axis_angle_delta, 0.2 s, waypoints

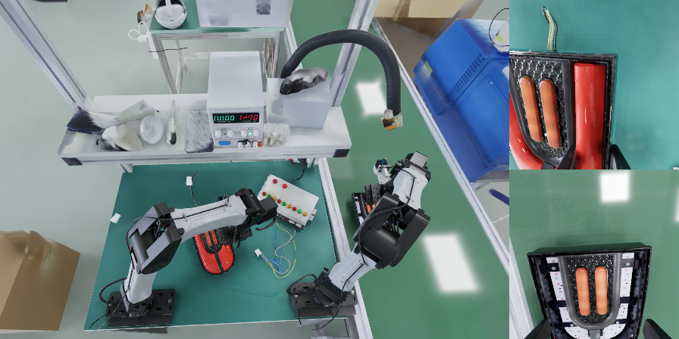R 278 -500 100, 18 -4 -98, -6 -100 3, 73. L 174 19 74, 2 33 -94, 32 -89 -31, 27. Camera -111 -50 945, 53 -3 -85, -5 -100 1

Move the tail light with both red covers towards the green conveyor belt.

right position: 0.0 0.0 -0.1; rotation: 0.14 -0.73 0.67 0.3; gripper: 7.4
left position: -0.4 1.1 0.5; rotation: 0.98 0.08 -0.18 2.1; gripper: 0.0
